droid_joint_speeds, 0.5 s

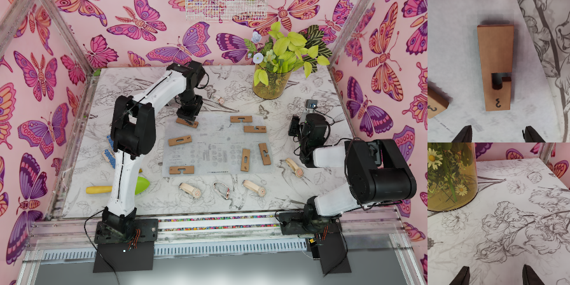R joints 1 86 20 42 12 3, 375 -335 82, 89 -20 -41, -20 -98 3, 46. L joints -27 132 115 -69 3 -94, 409 83 55, 2 -9 -100, 92 -39 6, 46. Camera -130 30 825, 48 -3 -88, -4 -100 1

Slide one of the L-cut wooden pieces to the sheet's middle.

[0.00, 0.00, 0.00, 0.00, 0.00, 0.00, 0.52, 0.00, -0.01, -0.02, 0.01, -0.01, 0.01, 0.52]
